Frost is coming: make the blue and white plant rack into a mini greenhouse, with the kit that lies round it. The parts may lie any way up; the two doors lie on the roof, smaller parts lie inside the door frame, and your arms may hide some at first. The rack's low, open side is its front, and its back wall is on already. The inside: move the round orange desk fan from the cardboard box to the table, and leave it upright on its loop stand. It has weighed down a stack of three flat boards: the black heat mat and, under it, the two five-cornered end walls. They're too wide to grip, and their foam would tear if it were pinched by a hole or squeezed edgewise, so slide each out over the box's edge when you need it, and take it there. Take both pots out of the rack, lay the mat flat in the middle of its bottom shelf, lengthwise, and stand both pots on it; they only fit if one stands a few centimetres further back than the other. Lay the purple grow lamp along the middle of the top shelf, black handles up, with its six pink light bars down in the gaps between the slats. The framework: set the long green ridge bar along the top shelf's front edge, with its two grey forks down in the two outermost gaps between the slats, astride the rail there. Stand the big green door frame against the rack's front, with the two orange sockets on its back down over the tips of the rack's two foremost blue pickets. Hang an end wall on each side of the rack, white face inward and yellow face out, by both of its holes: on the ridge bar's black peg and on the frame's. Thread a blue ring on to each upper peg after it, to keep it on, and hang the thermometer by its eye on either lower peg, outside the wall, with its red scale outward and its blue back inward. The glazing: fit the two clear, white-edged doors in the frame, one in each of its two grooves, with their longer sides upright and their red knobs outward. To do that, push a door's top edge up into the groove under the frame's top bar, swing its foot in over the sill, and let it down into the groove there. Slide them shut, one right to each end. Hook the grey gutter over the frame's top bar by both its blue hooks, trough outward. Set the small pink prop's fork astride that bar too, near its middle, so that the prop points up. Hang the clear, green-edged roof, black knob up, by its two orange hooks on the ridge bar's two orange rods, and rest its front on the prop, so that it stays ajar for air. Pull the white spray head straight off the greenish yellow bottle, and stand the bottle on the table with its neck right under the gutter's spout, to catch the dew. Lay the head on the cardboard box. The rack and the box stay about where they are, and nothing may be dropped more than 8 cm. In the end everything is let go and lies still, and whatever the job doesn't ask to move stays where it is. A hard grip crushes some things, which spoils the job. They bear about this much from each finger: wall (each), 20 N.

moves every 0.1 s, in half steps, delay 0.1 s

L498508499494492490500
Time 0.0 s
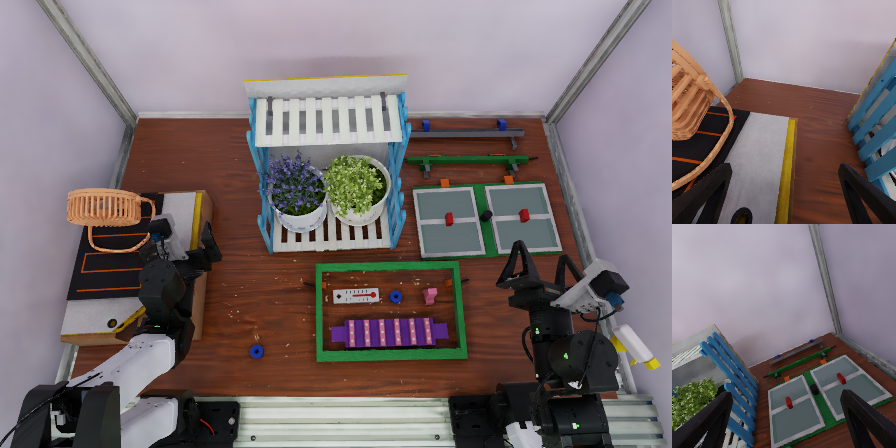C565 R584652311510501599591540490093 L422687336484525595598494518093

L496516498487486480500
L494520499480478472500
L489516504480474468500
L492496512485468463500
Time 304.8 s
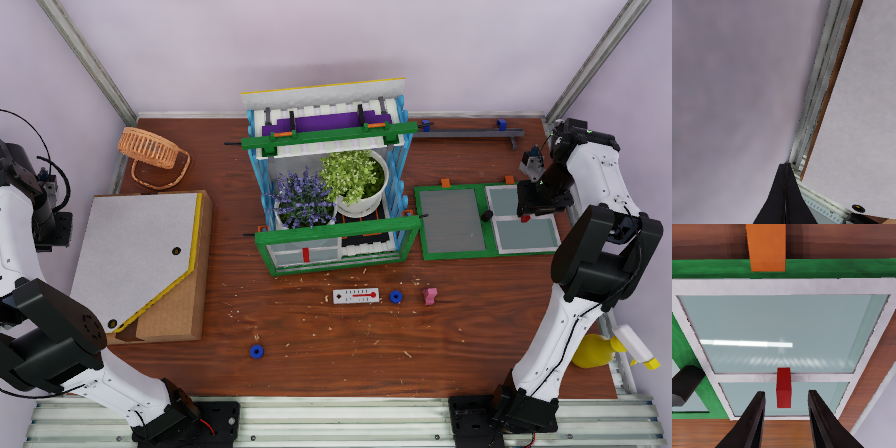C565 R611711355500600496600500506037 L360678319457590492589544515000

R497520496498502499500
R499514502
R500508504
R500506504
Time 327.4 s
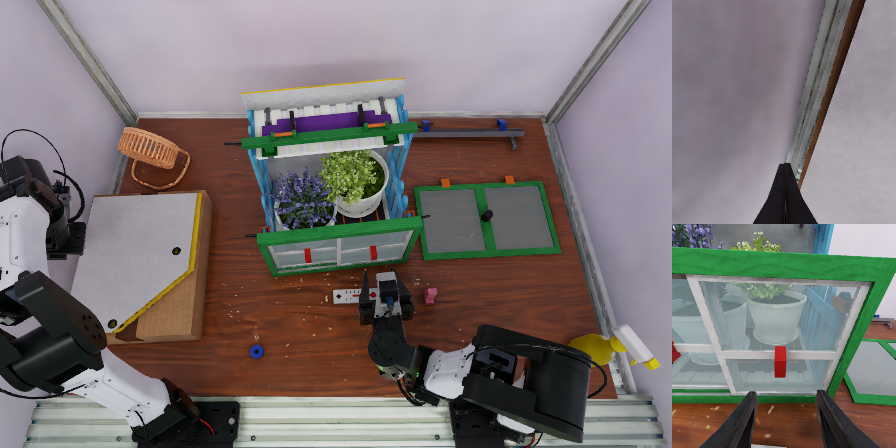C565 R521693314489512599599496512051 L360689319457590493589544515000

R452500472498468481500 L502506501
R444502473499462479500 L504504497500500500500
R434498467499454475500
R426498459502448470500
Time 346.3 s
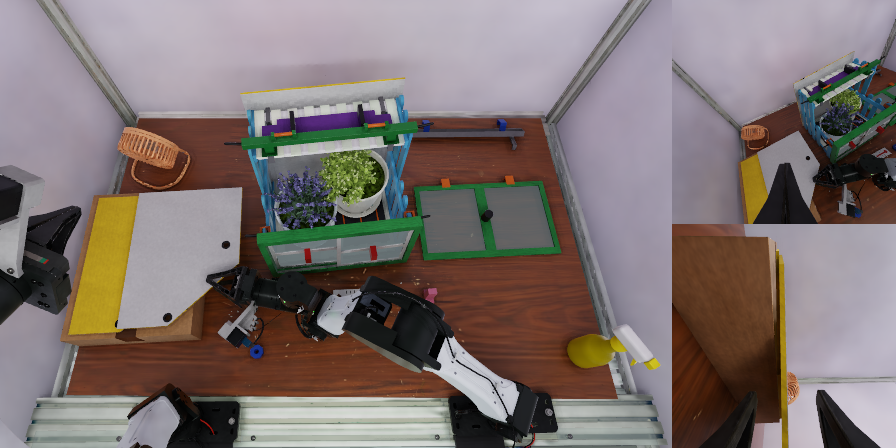C565 R435699310402497518503400499051 L430597299522538590591526467000

R481506506499500497500
R479506505
R485510504
R491510505
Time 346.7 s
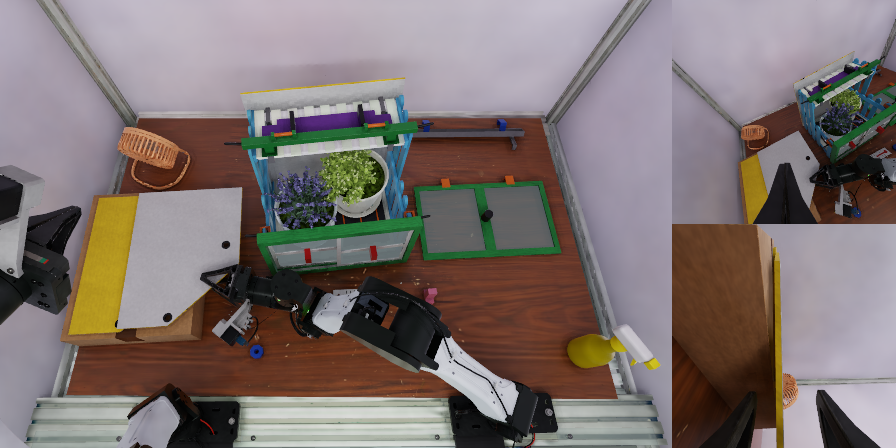C565 R432698310402496518504400499051 L430597299522538590591526467000

R496508503
R496506503
R496506503
R496506503
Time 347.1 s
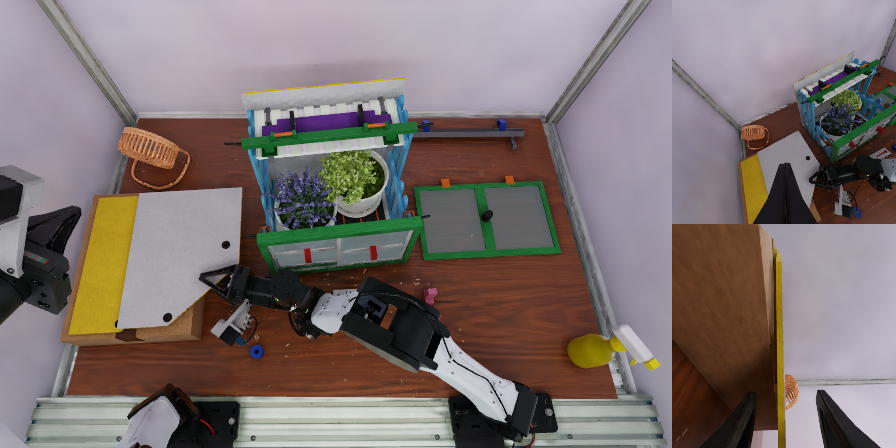C565 R432698310402496517504400499051 L430597299522538590591526467000

R496506503
R498504504
hold
hold
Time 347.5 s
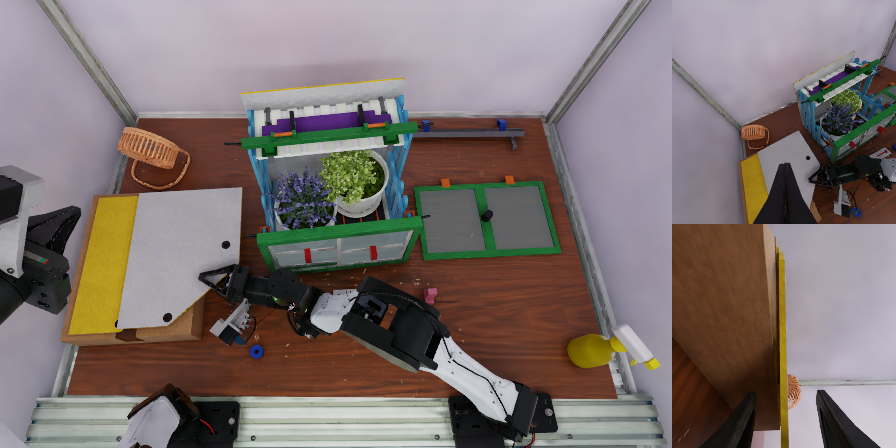C565 R431699311402498518502400500051 L430597299522538590591526467000

R500502500500500500460
R500500500502500501460
R500498500502500501473
R500498500502500501494
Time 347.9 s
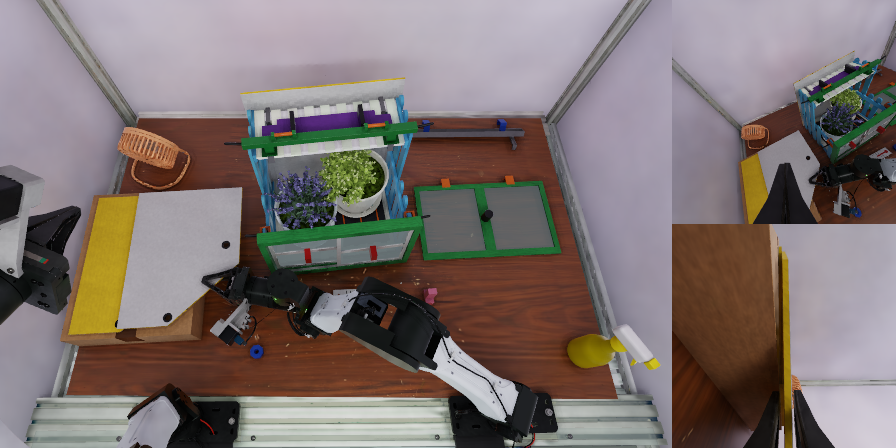C565 R431700311402498518502400500010 L430597299522538590591526467000

R500496500
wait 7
R500482500500500504500
R497468501500502509500
R489452499499502506500
R480436499496502503500
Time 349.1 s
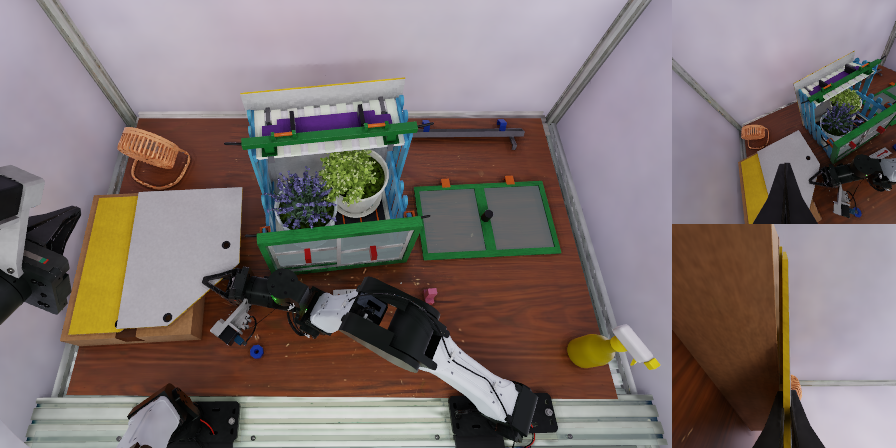C565 R431700311402498518502400500005 L430597299522538590591526467000

R471406495497500505500
R466378492499500506500
R467340490504500515500
R477354493503500517500
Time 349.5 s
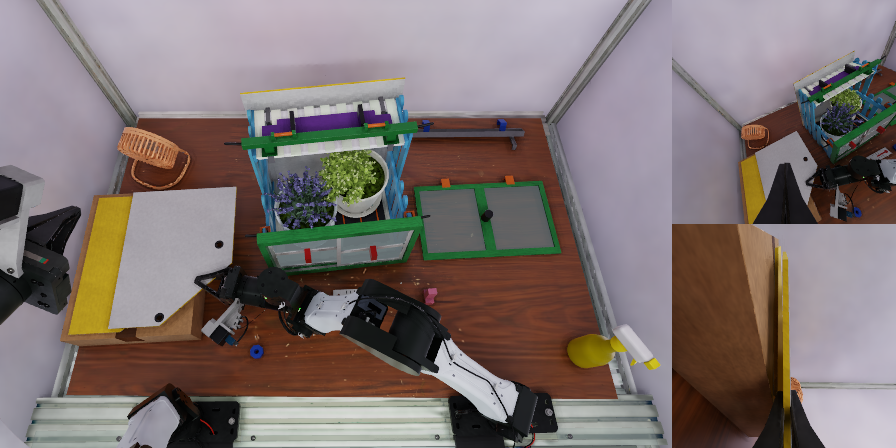C565 R427696310402501518499400501005 L430597299522538590591526467000

R479342492505500521500
R490382497503500517500
R495412497501500512500
R501430498502500510500
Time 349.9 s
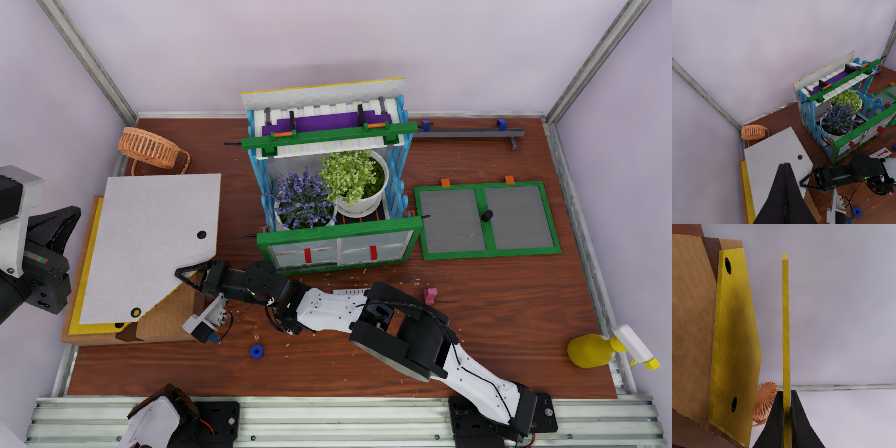C565 R423683309402495518505400499005 L430597299522538590591526467000

R504436497500500509500
R504430497501500512500
R504428497503500513500
R502430496503500513500
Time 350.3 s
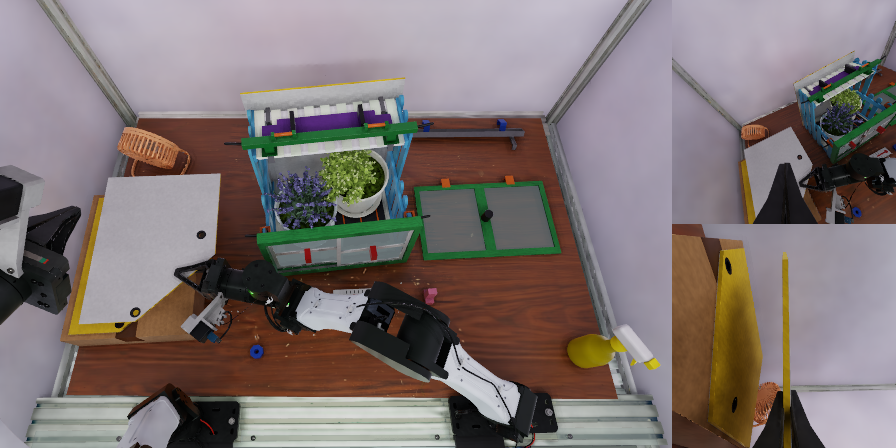C565 R423682309402496518504400499005 L430597299522538590591526467000

R502446496502500510500
R501472498
hold
R500512500
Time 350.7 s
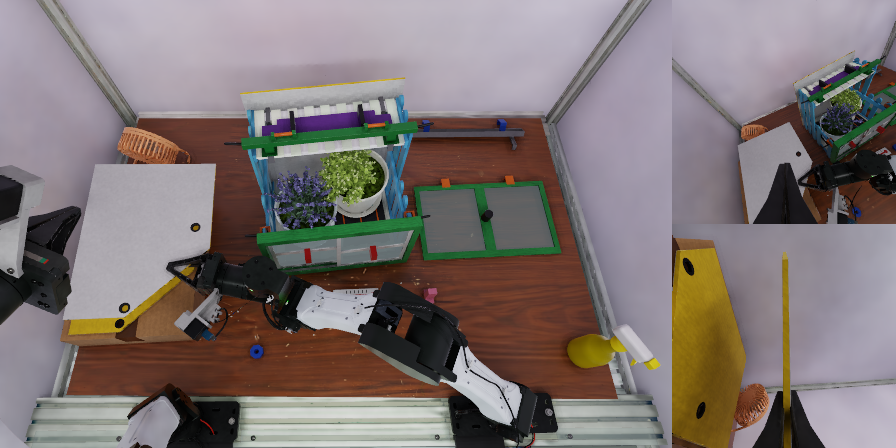C565 R423673309402491518509400498005 L430597299522538590591526467000

R499512502
R499512502
R499512502
R500512500
R499512502
R499510502
R499510502
R499510502
R499510502
R500510500
R500510500
R500510500
R500510500
R500510500
R500508500
R500506500
hold
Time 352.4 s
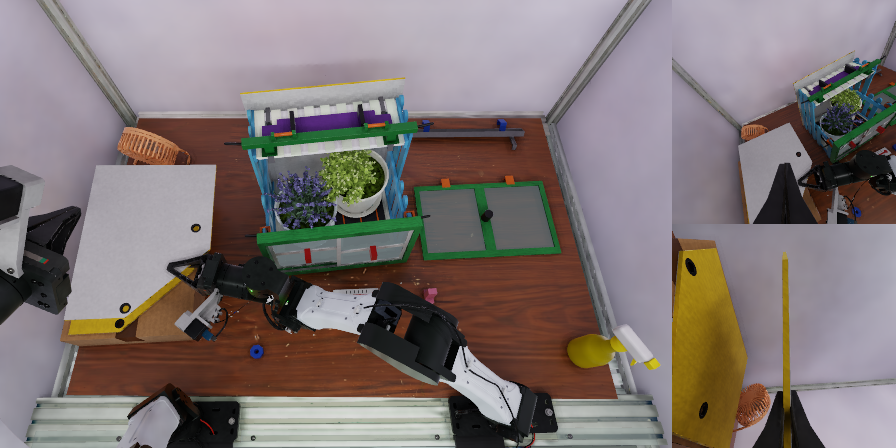C565 R423674309402491518509400499005 L430597299522538590591526467000

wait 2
R501496503485502499500
R500490504469504500500
R500480504453506499500
R501468503446506500500
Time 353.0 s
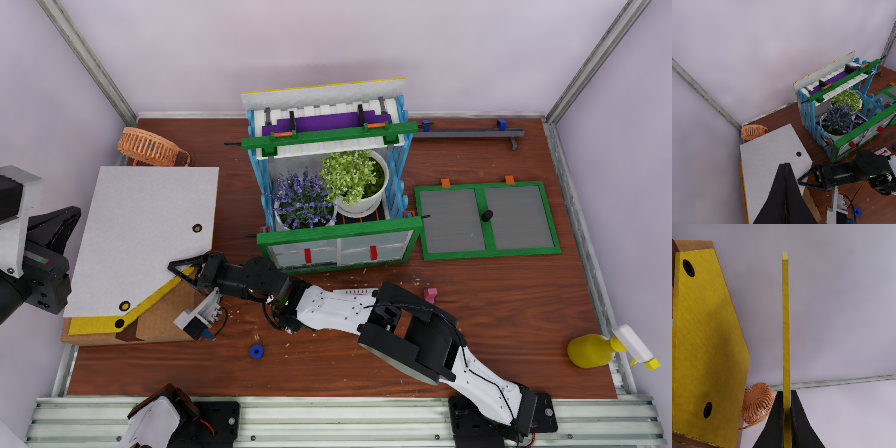C565 R423675310402492520509401506005 L430597299522538590591526467000

R501440498445506504500
R502404496445508508500
R504372496446510515500
R506356496448510519500
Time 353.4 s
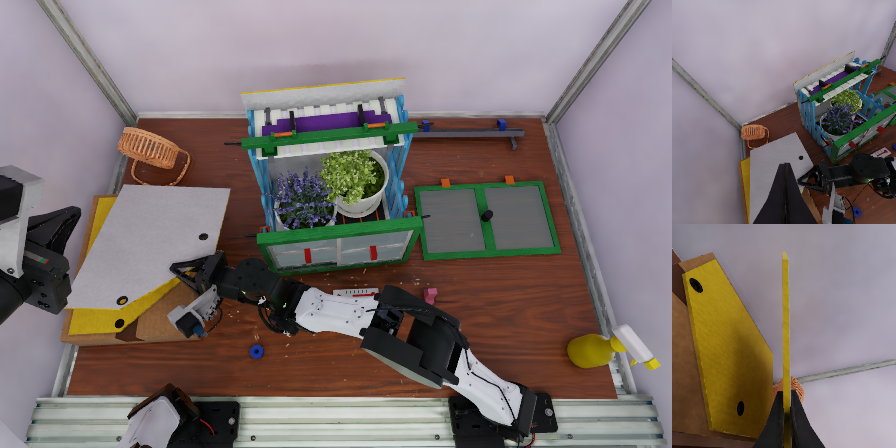C565 R423676310403501525507405532005 L430597299522538590591526467000

R511358501449512522500
R513374504447516521500
R518390509449520522500
R522398509451522523500
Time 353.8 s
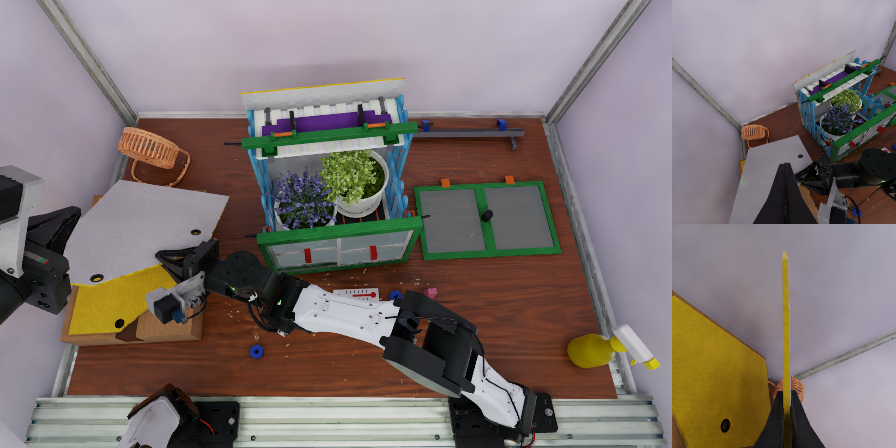C565 R423661310405499532518417552005 L430597299522538590591526467000

R526402511453526524500
R530400512455528527500
R531400513455530527500
R534400512457530528500
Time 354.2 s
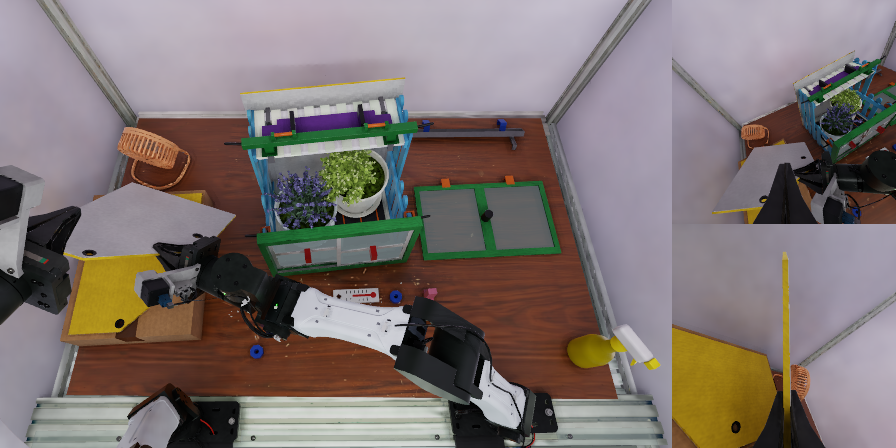C565 R424655312410500543532432566005 L430597299522538590591526467000

R536402513458532526500
R539402512458532526500
R540402513458532526500
R542402514459532529500
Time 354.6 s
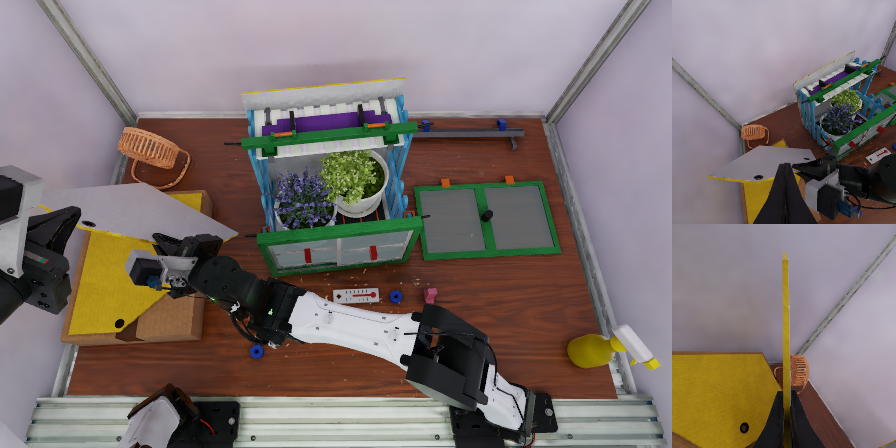C565 R426650314417502555546447572005 L430597299522538590591526467000

R547404517464536531500
R551408519468540533500
R556424523474544534500
R557436528478546536500
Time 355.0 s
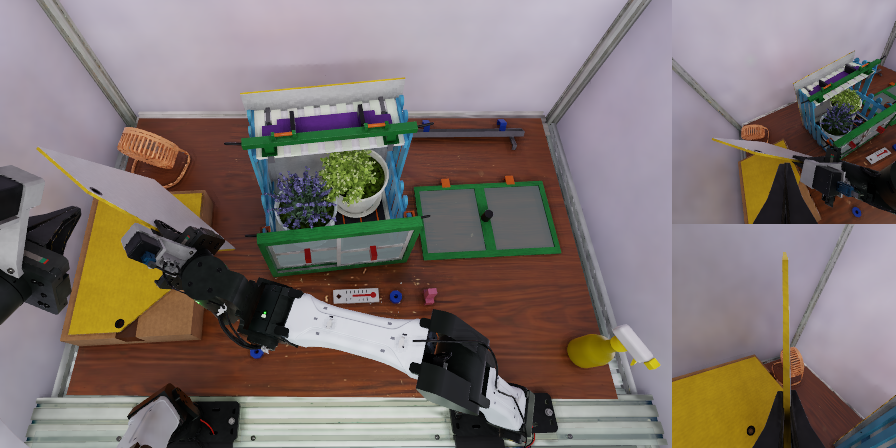C565 R429642317428503570565469569005 L430597299522538590591526467000

R558460531480550531500
R557480535480550526500
R550498534480550523500
R544524533478550518500
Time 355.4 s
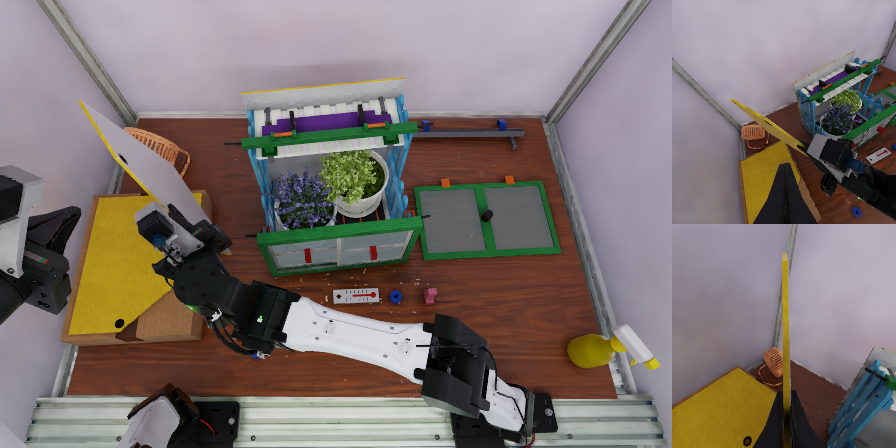C565 R436636321446500584583486553005 L430597299522538590591526467000

R545552540476548513500 L500496500503502504500
R549568546473548509500 L502494501504504506500
R549576549473542505500 L505520516500516504500
R549576551474536503500 L507546530496528504500
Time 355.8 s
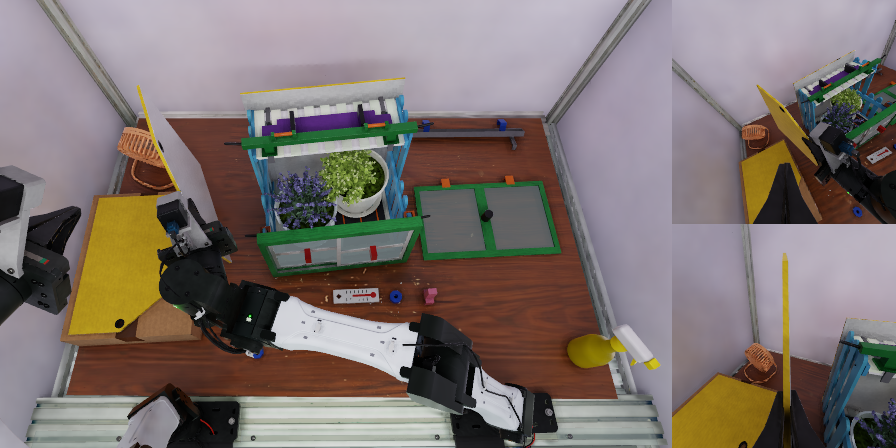C565 R440642326466506594594499534005 L430597299522539590590527466000

R546560543480528499500 L508548533496528503500
R542556536481522497500 L506550537497528501500
R538554528480518495500 L506550537497528501500
R531546520480514495500 L506548534496526500500
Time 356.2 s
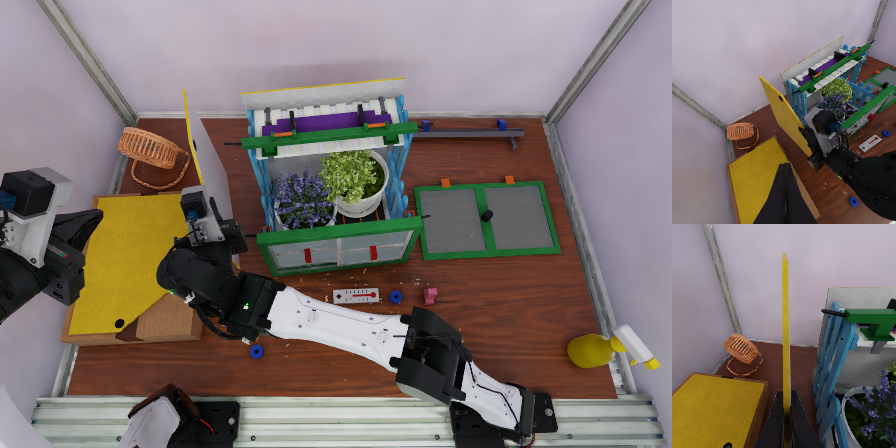C565 R445652333478515596598503522005 L430608303532545583586522455000

R529542519482512496500 L504552538496526500500
R531540520483512494500 L502558541495528497500
R528534516485512495500 L502554537495526497500
R518518513489508495500 L503554539496526496500
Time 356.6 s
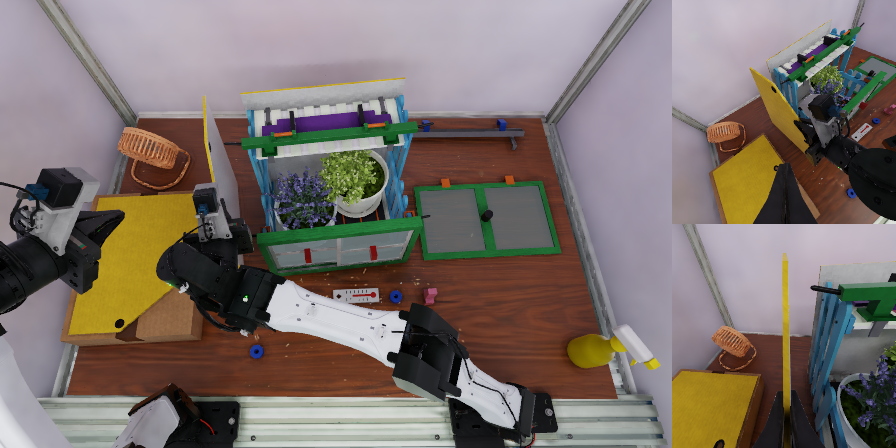C565 R448657335483522596598505516005 L430619309542551575581516444000

R512504508496504494500 L505558540496528496500
R508496506 L506552532496526496500
R509496504 L506552534494526495500
R509496504 L506552532495526493500
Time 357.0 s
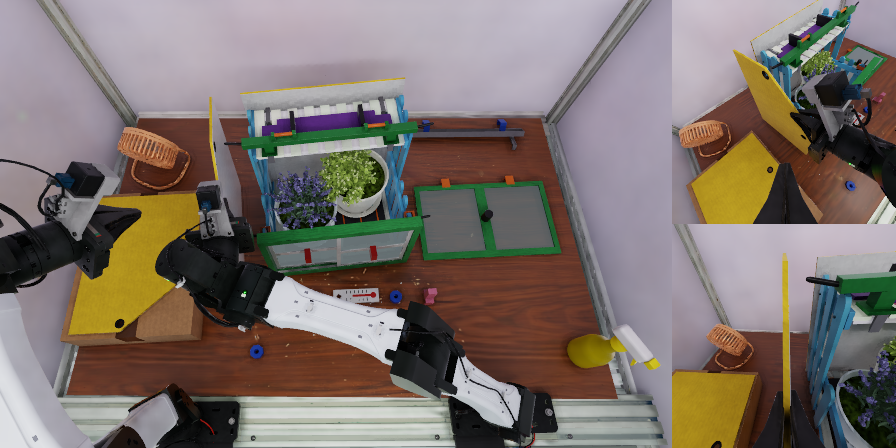C565 R448658336484524596599506515005 L429629314550555566576509435000

R511498505501500494500 L509554531493524492500
R511498505499500493500 L508536520497518492500
R511498505499502493500 L507524517497514492500
R511500505499502493500 L508518515498512490500
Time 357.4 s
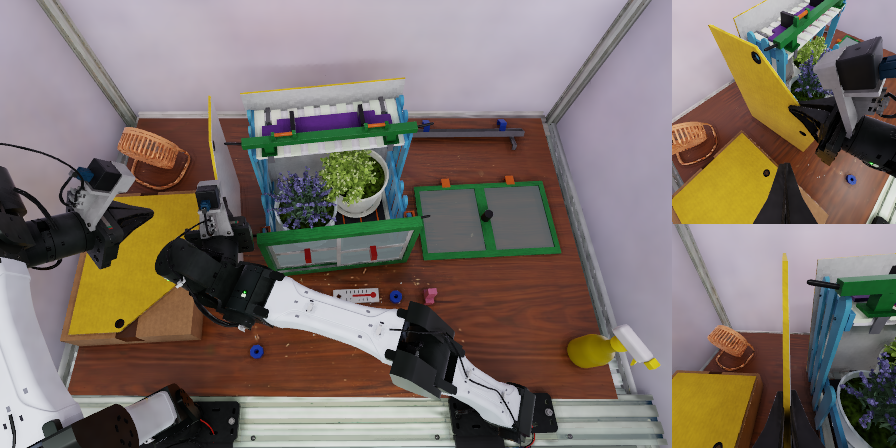C565 R448658336484524596599506515005 L429639319558559557569503428000

R510500503498502495500 L507520517496512489500
R508498502 L508522515495512488500
R506494501 L510518512496510489500
R504492500 L512514508496508489500
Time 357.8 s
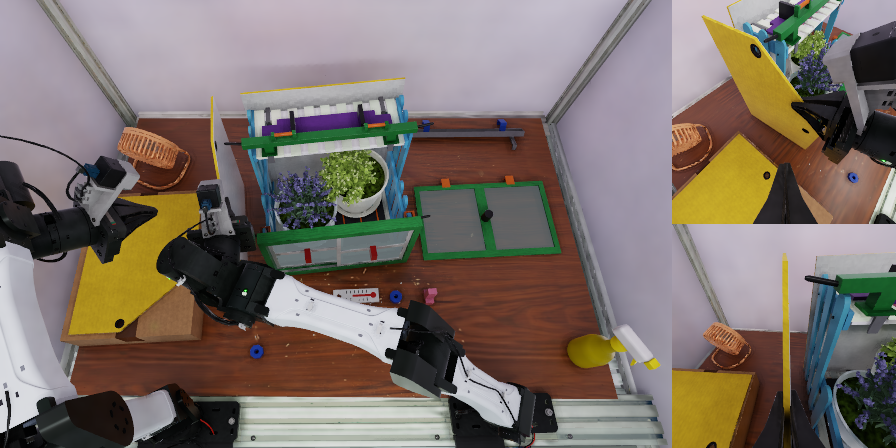C565 R449659336485525596599504514005 L428643322560560553566500425000

R502490501 L511512505496508489500
R502490501 L510510507496508489500
R502492501 L509514509495508488500
R502494501 L511508505496506489500
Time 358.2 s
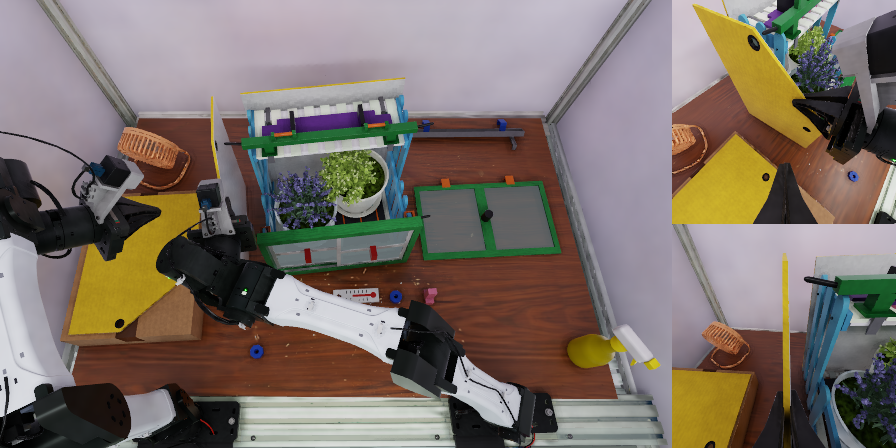C565 R449659336485525596599503514005 L428645323562560550564498424000

R500494500 L510500503498504490500
R500496500 L509494500500504491500
R500494500 L509494500500504491500
L509494500500504491500
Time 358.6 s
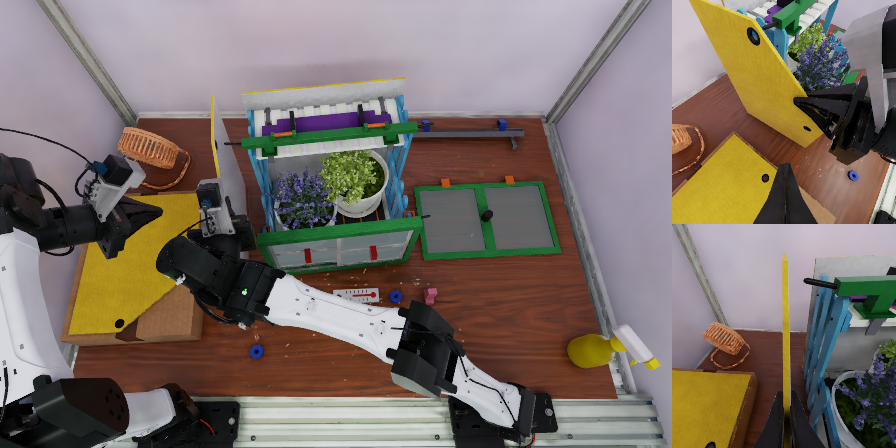C565 R449658337485525596599503514005 L428647324563561549563496423000

L509494500500502491500
L509494500500502491500
L507494499501502494500
L505496498
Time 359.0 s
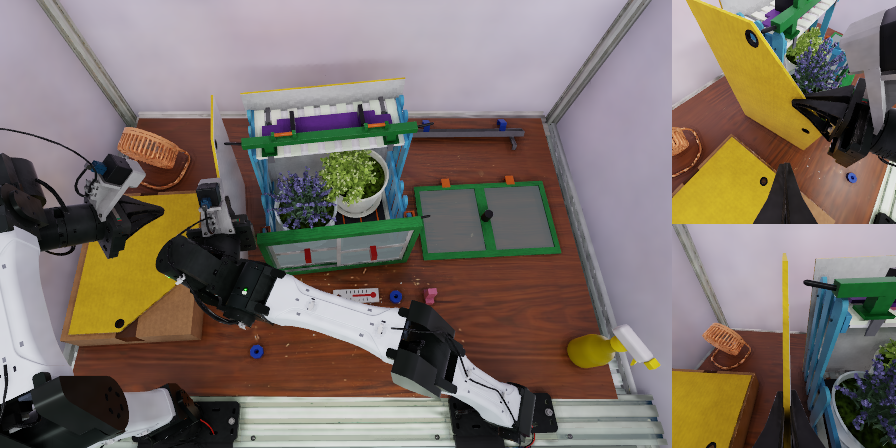C565 R449658337485525596599504514005 L429646324565559548563495422000

hold
hold
hold
hold
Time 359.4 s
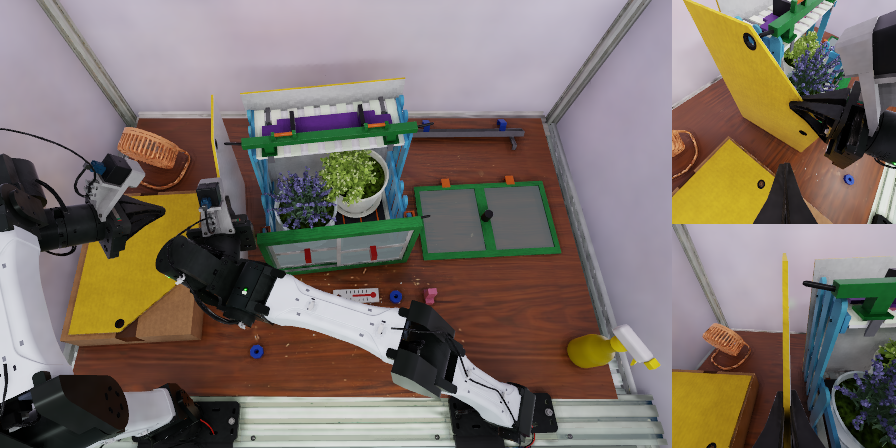C565 R449658337486525596599504514005 L429646324566557548562493422000

R504500502504502496500
R509498504506504492500
R512498504507502495500
R512504504504500497500
R517508502
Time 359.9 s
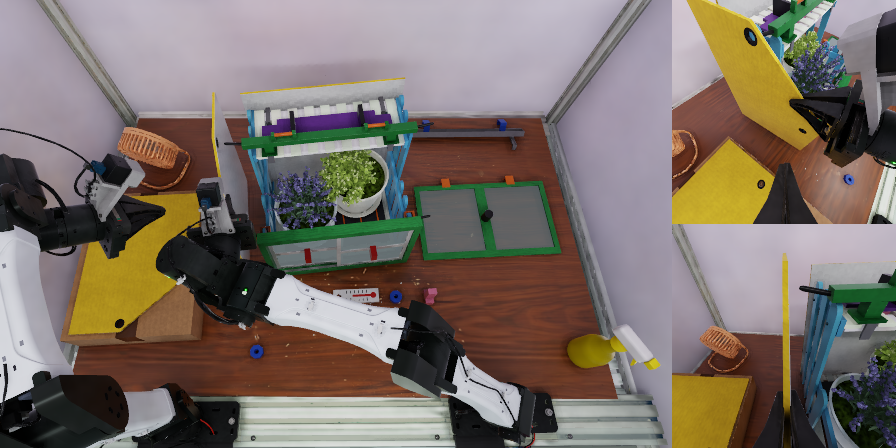C565 R450658337487523596599502513005 L430646324566557548562493422000

R521496503
R520482501
R518476500503498504500
R519478498502498501500
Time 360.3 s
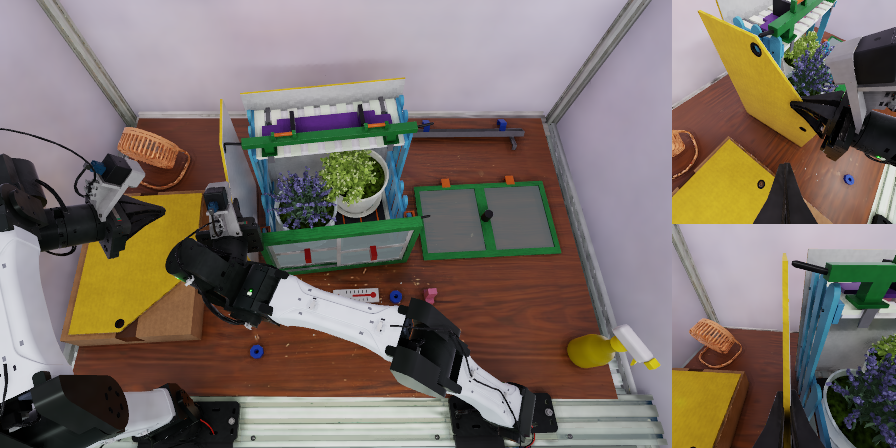C565 R453662338489524596599500512005 L430646324566557548562493422000

R519486498
R516490499
R516490499
R515490501
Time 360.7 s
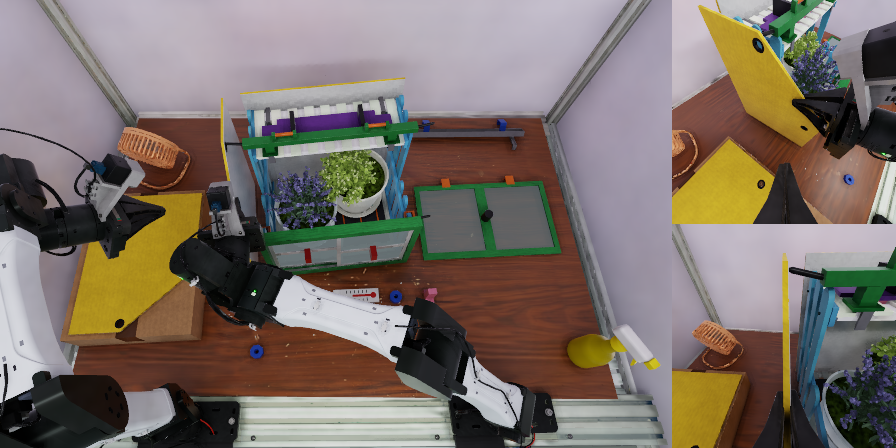C565 R453661337487523596599501513005 L430646324566557548562493422000

R515488501
R515488501
R515490501
R515490501
